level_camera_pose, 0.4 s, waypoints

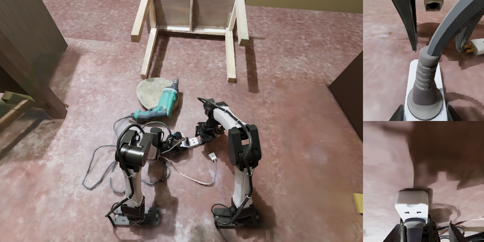R 97 887 463, -37 92 -15, 31 -3 -95, 49. L 19 924 453, 89 36 28, 31 -1 -95, 44. Camera 943, 0 84 55, 100 -1 0
R524722366463592485531497405049 L505731363589536528531499405044

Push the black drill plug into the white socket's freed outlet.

R519720368456588484532498405050 L505731363589536528531499405000
